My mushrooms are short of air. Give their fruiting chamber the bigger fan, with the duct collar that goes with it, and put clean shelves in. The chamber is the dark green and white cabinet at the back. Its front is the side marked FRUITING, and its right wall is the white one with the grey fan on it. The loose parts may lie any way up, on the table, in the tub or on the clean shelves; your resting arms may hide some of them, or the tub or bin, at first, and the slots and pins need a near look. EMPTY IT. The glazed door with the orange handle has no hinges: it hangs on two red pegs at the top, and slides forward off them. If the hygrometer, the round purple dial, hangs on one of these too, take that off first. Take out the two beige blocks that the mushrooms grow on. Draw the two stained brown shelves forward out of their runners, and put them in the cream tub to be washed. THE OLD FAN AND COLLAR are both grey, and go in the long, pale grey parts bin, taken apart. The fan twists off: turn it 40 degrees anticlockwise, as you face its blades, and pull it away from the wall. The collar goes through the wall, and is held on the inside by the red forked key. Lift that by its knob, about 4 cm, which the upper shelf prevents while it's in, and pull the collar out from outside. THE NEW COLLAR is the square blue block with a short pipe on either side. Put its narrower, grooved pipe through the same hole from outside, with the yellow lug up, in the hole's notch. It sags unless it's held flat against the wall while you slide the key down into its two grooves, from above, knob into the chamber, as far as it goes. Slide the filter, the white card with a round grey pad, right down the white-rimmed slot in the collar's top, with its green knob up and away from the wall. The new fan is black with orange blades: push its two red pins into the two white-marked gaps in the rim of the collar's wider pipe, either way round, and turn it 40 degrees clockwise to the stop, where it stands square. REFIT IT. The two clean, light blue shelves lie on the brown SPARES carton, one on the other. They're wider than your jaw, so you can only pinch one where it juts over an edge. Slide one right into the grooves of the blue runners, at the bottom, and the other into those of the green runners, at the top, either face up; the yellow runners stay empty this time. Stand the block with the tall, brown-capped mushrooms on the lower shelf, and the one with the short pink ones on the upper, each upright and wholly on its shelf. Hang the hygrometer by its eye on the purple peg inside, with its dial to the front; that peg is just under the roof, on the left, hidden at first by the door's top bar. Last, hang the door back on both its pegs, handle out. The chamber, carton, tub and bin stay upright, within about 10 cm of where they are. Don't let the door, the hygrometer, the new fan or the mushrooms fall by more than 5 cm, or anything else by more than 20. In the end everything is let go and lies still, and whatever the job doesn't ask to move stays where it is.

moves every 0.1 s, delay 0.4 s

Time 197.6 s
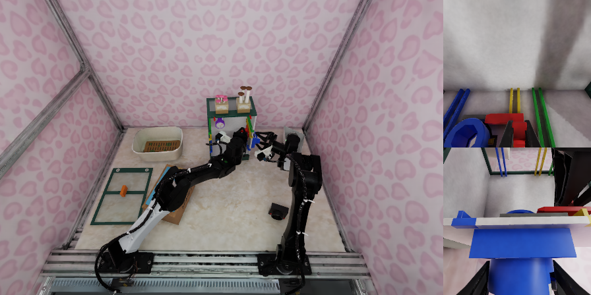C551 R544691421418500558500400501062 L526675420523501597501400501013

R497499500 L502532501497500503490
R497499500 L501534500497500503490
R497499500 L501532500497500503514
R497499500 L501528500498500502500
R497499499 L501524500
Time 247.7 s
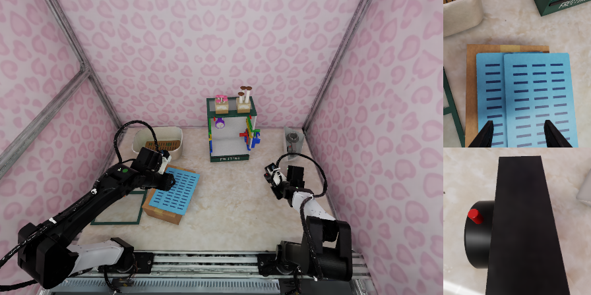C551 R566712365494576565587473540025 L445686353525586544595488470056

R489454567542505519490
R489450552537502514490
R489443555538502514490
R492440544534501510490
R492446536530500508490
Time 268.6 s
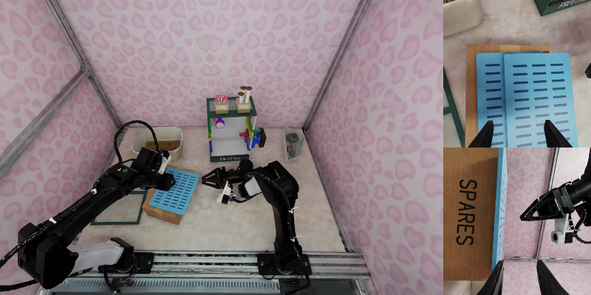C551 R479690357401497484505401490037 L445686353525586544595488470056

R499528495489499494500
R499528495489499494500
R499528495489499494500
R499528495489500494500
R500524495490500495500
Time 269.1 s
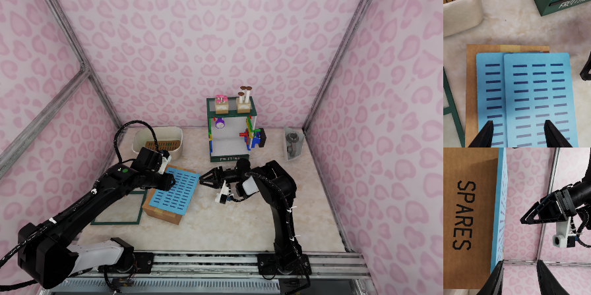C551 R477691356402497481505401490037 L445686353525586544595488470056

R501516496493500496500
R502510497496500498500
R501505499
R501503499
hold
hold
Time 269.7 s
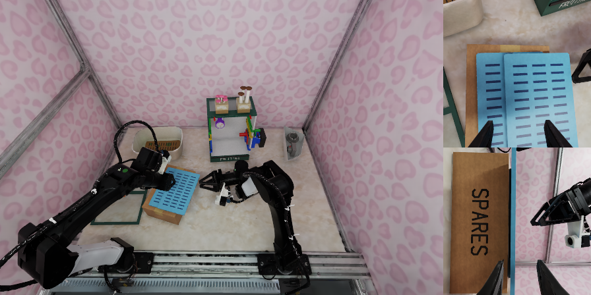C551 R476697355402499481501400498037 L445686353525586544595488470056

R500498501
R500498501
hold
R500498501
hold
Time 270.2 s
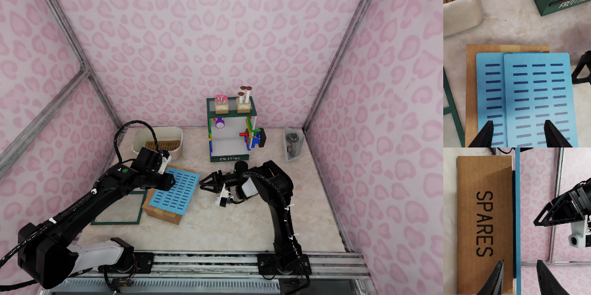C551 R476698355402500481500400500037 L445686353525586544595488470056

hold
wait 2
R492500501500498500500
R484500501500495500500
R477500501500493500500
R475500501499492499500
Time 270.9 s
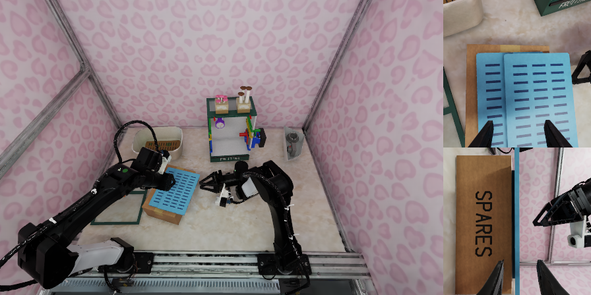C551 R476698355402499481501400499037 L445686353525586544595488470056

R482501500498494499500
R487501499498496499500
R490502499498498499500
R493501499498498499500
R494499500
R497499501
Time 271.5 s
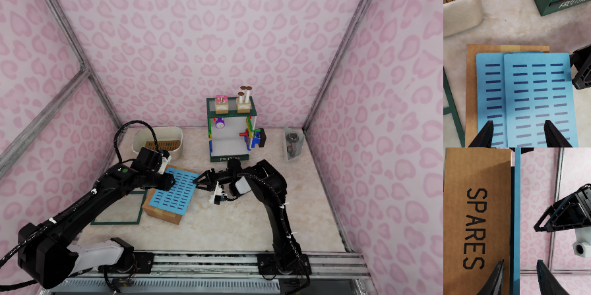C551 R469698356403499474502400498037 L445686353525586544595488470056

R497499502
R497499501
R497499502
R498500500499499499463
R499500500499500499463
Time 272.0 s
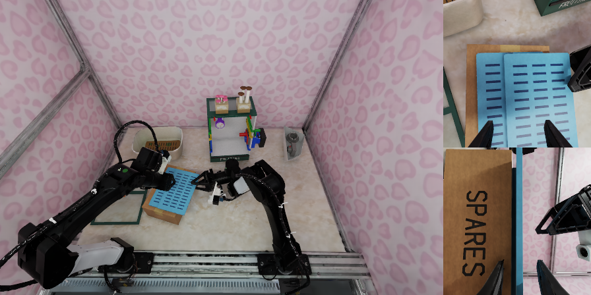C551 R467698355404499473502400499037 L445686353525586544595488470056

R500501499500500499487
R500499499501500500495
R500498499501500501495
R500498500501500500495
R502493501
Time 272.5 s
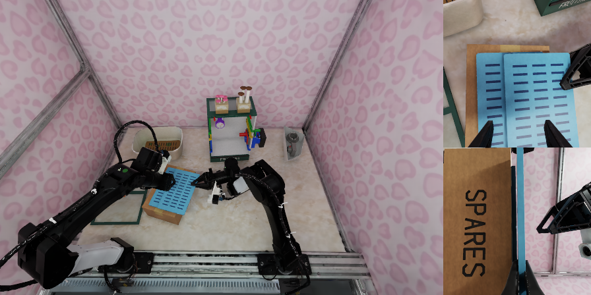C551 R467698356404500473500400501006 L445686353525586544595488470056

R505489502
R507488503501501501495
R510488503501502501495
R511487503
R511488503
R509488503
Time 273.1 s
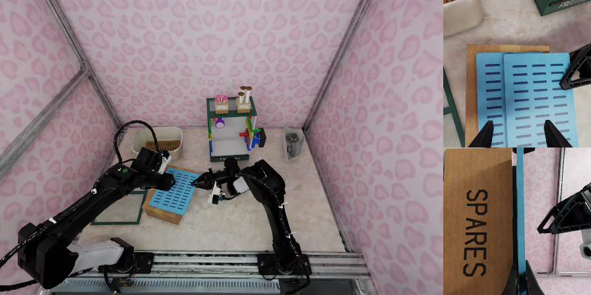C551 R467698356404500473500400500006 L445686353525586544595488470056

R507488500
R506488499
R506488499
R506488500
R505489500
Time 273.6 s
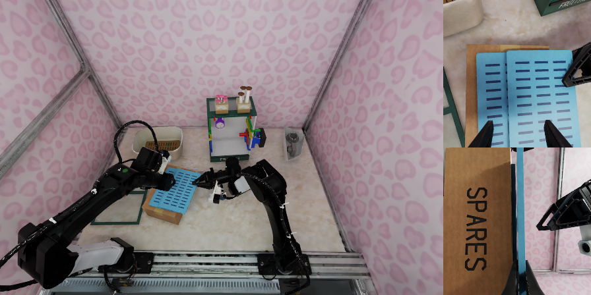C551 R468698357403500474499400501006 L445686353525586544595488470056

R503493501
R501497500
hold
hold
hold
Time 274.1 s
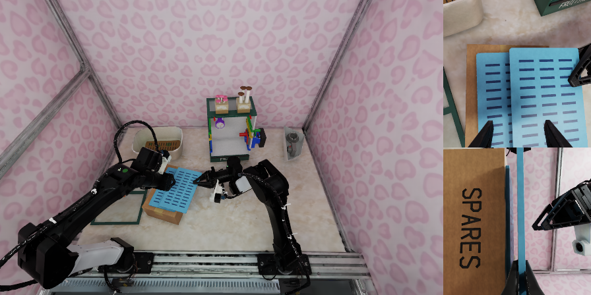C551 R469696357403500474500400500006 L445686353525586544595488470056

R511498510500503499495 L495502501500500500495
R522497520499506499494 L489504503499499500495
R531495529498508498495 L485506504
R524496523498506498495 L489507502
R524496518498508498494 L490506501499501499494
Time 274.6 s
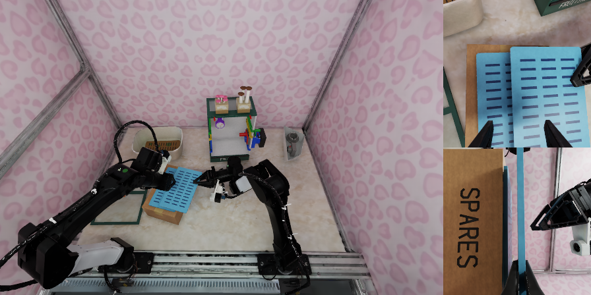C551 R470695357403499474501400500006 L445686353525586544595488470055

R527496516498511498494 L490503502500501498494
R532495518498514498494 L487502504
R537493522498519498495 L485503505500501498494
R538493521498523498494 L484504507500501498494
R527496515498518498494 L489504505
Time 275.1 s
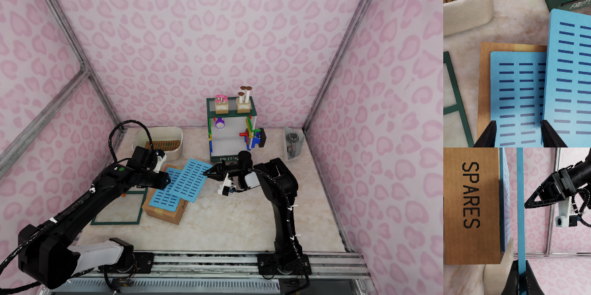C551 R481692366401500485500400501006 L439687355523587544596487474048

R527495513499520498495 L495509503500503499500
R530495514499523498494 L500513501501504499500
R536495512498527498495 L501512500501504499500
R538494514499529499495 L501507501501503499500
R536495513499529499494 L502501503502503499500
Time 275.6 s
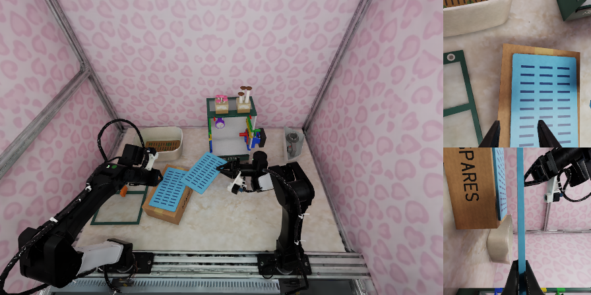C551 R495688371400501507499400502006 L432688357523587545597486478042

R535498512498529499494 L503500502502502499500
R535498512498530499494 L502501501
R535499512498530499495 L502501501
R531505510497530499494 L502501500
R527511509496529499494
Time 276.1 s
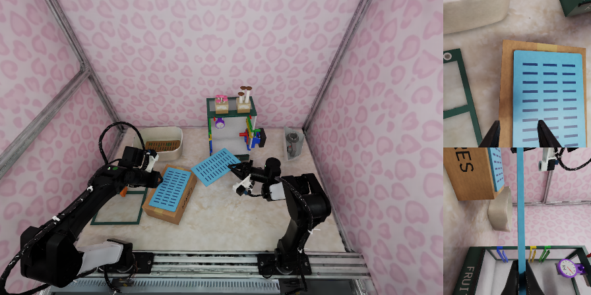C551 R509685371407504538498400504006 L431691357524587544596485477042

R520522510496527499494
R515526512496523498495
R510523512498519498495
R509518513500516499494
R507509511503513499494
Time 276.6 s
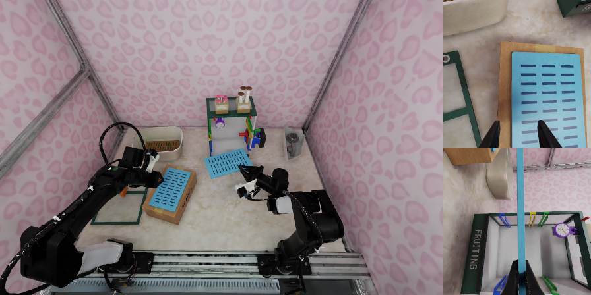C551 R521686371425507566498400508006 L432691357525586544596485475042

R504502513504509500494
R502496514505506500494
R500494516506504501494
R498493517506503501494
R497491519506503501495
